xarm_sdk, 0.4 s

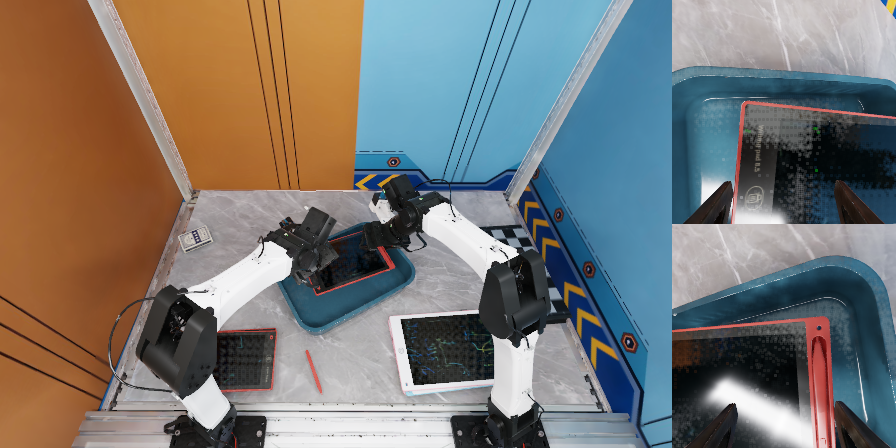R 423 -51 135, 24 40 -88, 31 -89 -32, 71. L 363 105 141, 50 -10 -86, 45 -82 36, 74. Camera -126 54 875, 64 0 -77, 0 -100 0
right.set_servo_cartesian([422.9, -50.8, 134.7, -160.0, -20.1, 12.2])
right.set_gripper_position(640)
left.set_servo_cartesian([362.8, 104.7, 141.4, 157.5, -21.2, 37.2])
left.set_gripper_position(662)

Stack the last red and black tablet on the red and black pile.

right.set_servo_cartesian([418.9, -41.4, 139.7, -157.5, -20.5, 12.9])
right.set_gripper_position(633)
left.set_servo_cartesian([363.5, 101.6, 140.8, 157.0, -20.8, 37.0])
left.set_gripper_position(655)
